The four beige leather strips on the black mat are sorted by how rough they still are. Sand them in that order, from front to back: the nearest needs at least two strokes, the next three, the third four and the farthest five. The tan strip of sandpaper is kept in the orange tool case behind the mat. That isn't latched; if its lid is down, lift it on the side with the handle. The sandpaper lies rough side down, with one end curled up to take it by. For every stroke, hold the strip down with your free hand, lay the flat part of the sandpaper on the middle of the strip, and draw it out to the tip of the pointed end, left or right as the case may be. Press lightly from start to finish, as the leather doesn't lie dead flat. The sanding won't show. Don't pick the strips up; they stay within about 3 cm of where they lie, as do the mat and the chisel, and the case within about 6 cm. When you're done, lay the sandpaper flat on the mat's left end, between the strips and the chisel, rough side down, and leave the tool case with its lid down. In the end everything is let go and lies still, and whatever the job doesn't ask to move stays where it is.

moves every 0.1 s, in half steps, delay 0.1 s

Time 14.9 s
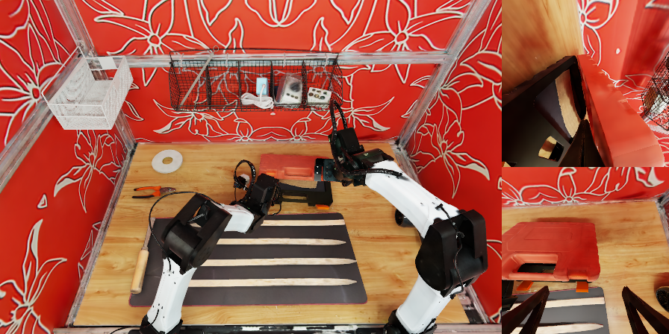C549 R564674393507581558600499490096 L518694407529534589512406532000

R522510491496494498500 L504412545488492500500
R506510494496492498500 L502420546488492500500
R501506497499494498500 L501432551488492500500
L500448557490490499500
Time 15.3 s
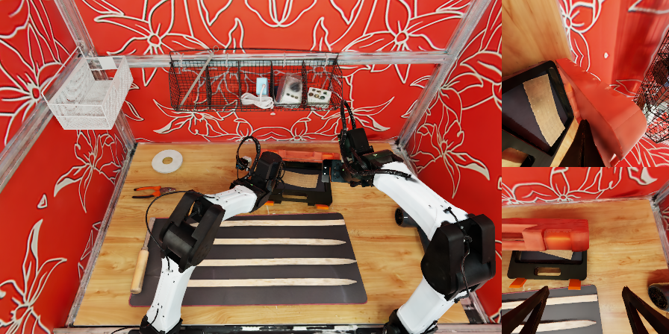C549 R568674392507582557599498490096 L520680417526536589512407534000

L499480562489490502500
L499508562486490504500
L499524559484490505500
L499528559484490505500
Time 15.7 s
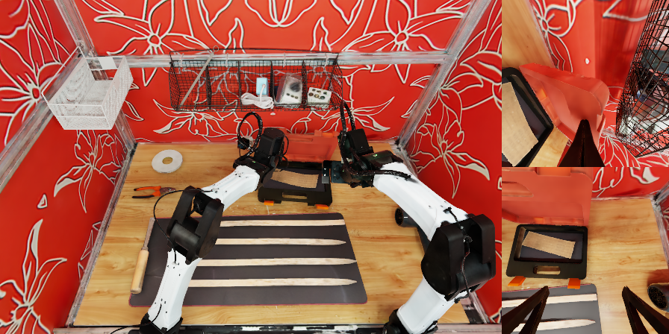C549 R568675391507582556600497491096 L521668430523534591508406533000

R500496504 L498530542484490505500
R500496504 L496534528484492505500
R499498503 L497538507484494505500
L500538496486496504500
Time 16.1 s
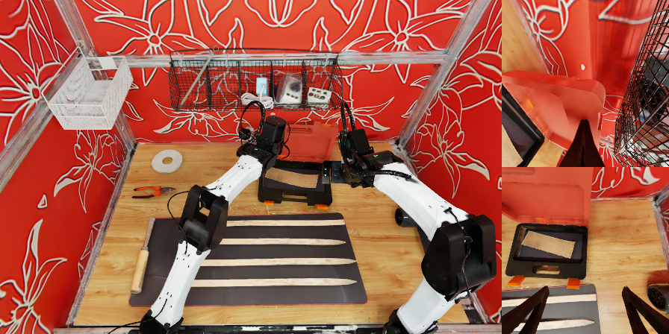C549 R568675391507582557600497492096 L521667439520535591508406534000

L498536482488496503500
L500532477489496502500
L498530459491496501500
L499518442493498500500
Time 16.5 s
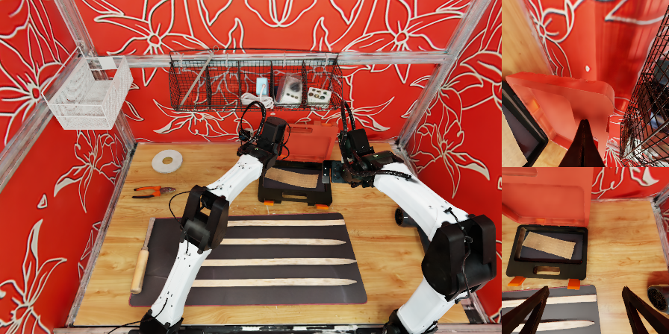C549 R568674391507582557600497492096 L520672439519539590510408538000

L499490430
L505450433509498492500
L512432443514498489500
L511438453513498490500
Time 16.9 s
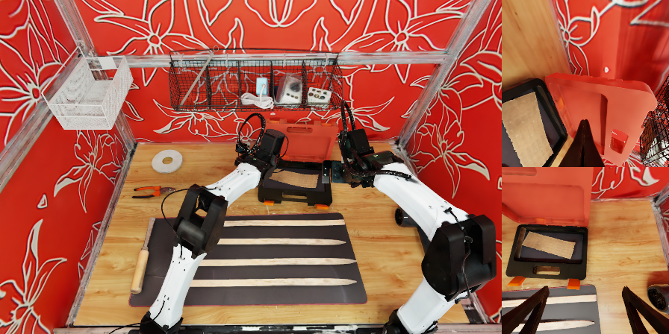C549 R568675391507582557600497492096 L517679430517545588513411544000

L507456458508498490500
L502474461505496492500
L501478464503496493500
L504474465503498493500
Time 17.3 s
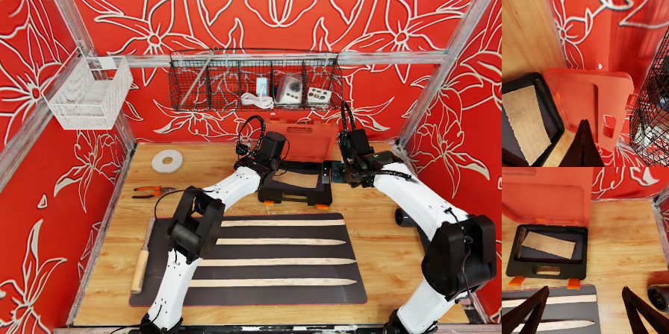C549 R568675391507582557600497492096 L518676426517542589511409541000

L507470470503498493500
L506468468503498493500
L505468466504498495500
L504472465504498495500
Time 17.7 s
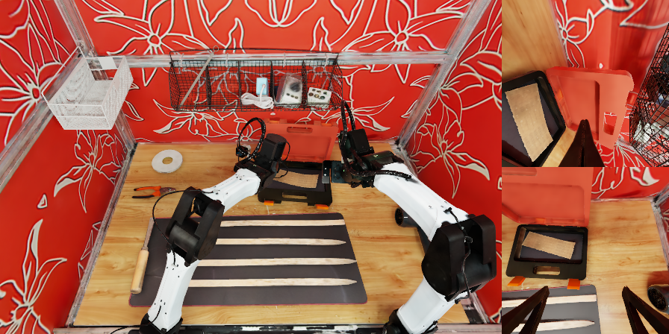C549 R568675391507582557600497492096 L518676424517542589511409541000

L504474472504498495500
L505474478503498493500
L504476481503498493500
L504476481
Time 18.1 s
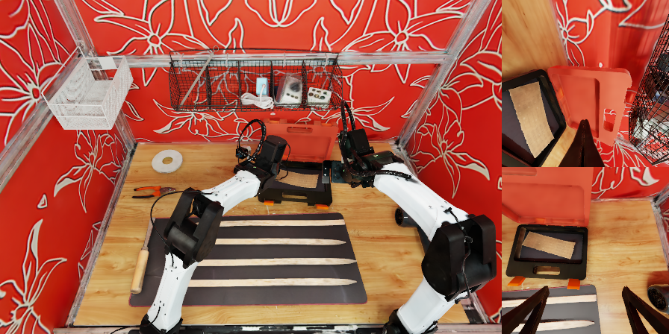C549 R568675391507582557600497492096 L518675423517542589511409540000

L504476481
L504478483
L503484489
L500496496
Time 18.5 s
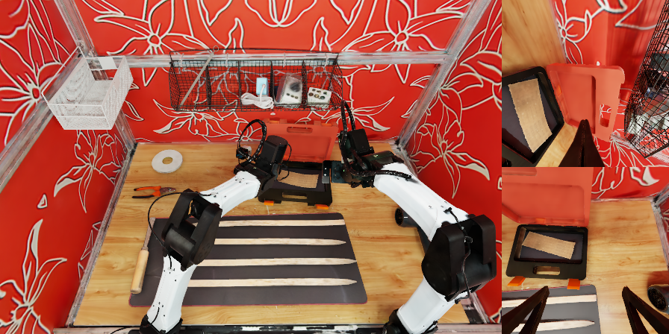C549 R568675391507582557600497492096 L518672420518540590509408539000

L497506499
L498510501
L498508501
L500506500
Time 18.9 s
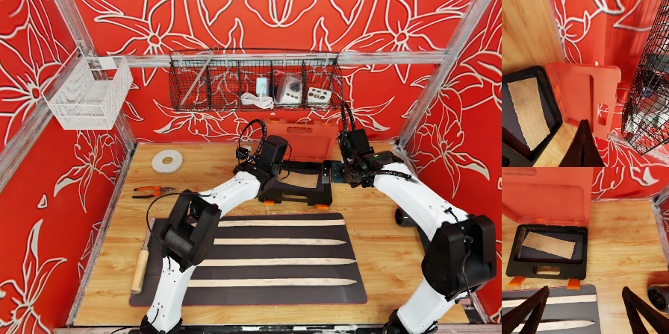C549 R568675391507582557600497492096 L518671420518540590508408539000

L500506500
L500504500
L500504500
L500504500
L500504500
L500504500
L500504500
L500504500
L500504500
L500504500
L500504500
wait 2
R503506505499500506460 L497508492498504504537
R507514507496502509460 L494510483495506508537
R514530515494504520460 L484514463492514514522
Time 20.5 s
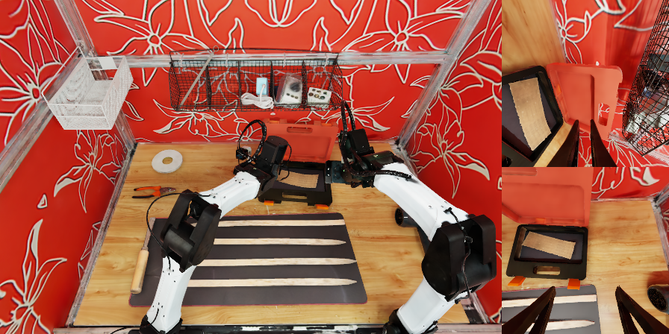C549 R569675391506582557600498492067 L518673420517541590509409540025

R518546524492506529474 L480504444492520517500
R518564533490506537483 L474494431491526520500
R514576538489506542495 L473488427491528520500
R500586542486504546500 L471496426489530524500
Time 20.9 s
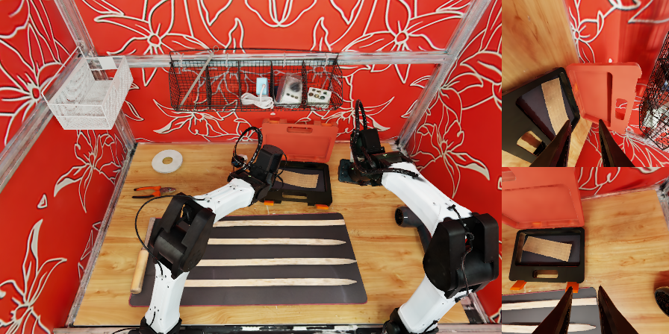C549 R574678394499583555599509487031 L514678410520549585520413545037

R489584542486504549500 L467510424485532526500
R467574546488504550500 L464518423484532527500
R454568547490504551500 L463522422484532527500
R445560551490506551500 L465522421485532528500
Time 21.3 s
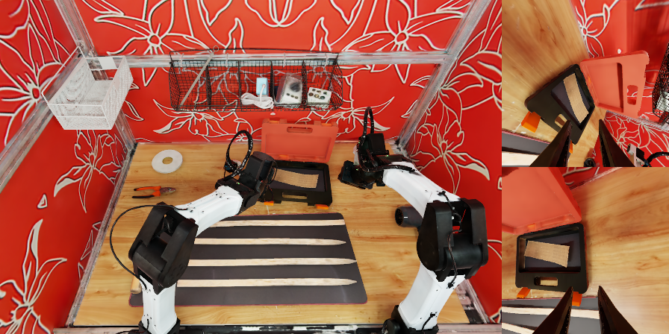C549 R575690399484585549594528482031 L509680398525557578537420547037

R443554557490508551500 L465522421485532528500
R449542558492508547500 L467520424484530527500
R456534551496508543500 L470518434486528523500
R465528543496506535500 L474516443487524520500
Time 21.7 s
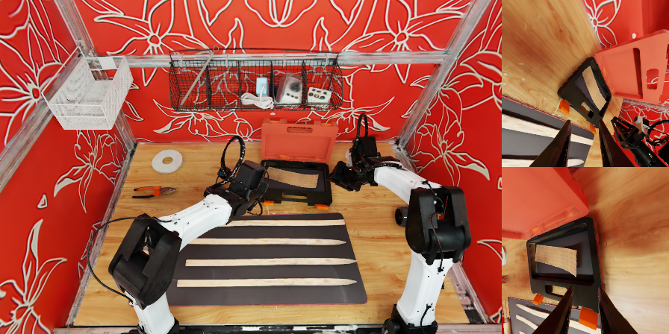C549 R568699405468583545585546476031 L504683386527566570553429547037

R475518532497504525500 L481514462491518515500
R482514528498502520500 L483512468491514512500
R488512522500502514500 L484510470492512510500
R489514521498500513500 L484508470494512509500
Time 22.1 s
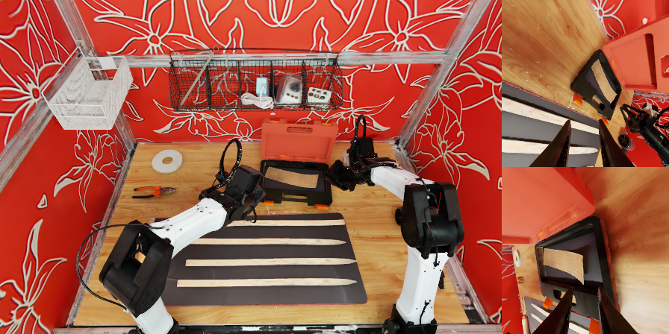C549 R565700408460580545579555473031 L501686380528571564562436545037

R492518517497500511500 L486502473495510508500
R493520516496500509500 L486500478495510508500
R493520516496500509500 L487502480495508508500
R493520516498500508500 L487504480494508506500
